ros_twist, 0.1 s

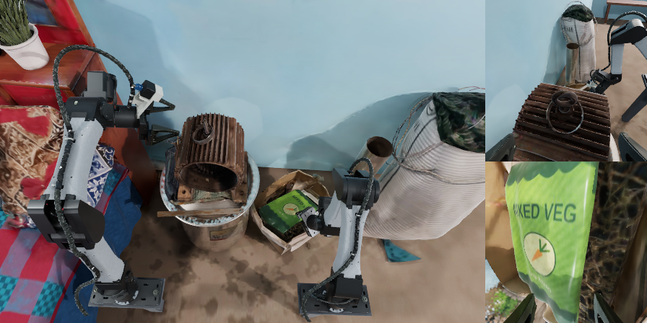R 316 -269 227, 42 33 -85, -69 -50 -53, 54. L 387 169 754, 24 -91 -34, -96 -27 2, 92. Camera -119 -26 1373, 52 0 -85, 3 -100 1

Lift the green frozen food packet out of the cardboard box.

right_twist: {linear: {x: 0.027, y: 0.021, z: -0.019}, angular: {x: 0.10, y: -0.11, z: 0.02}}
right_gripper: {position: 0.054}
left_twist: {linear: {x: 0.000, y: 0.000, z: 0.000}, angular: {x: 0.00, y: 0.00, z: 0.00}}
left_gripper: {position: 0.093}
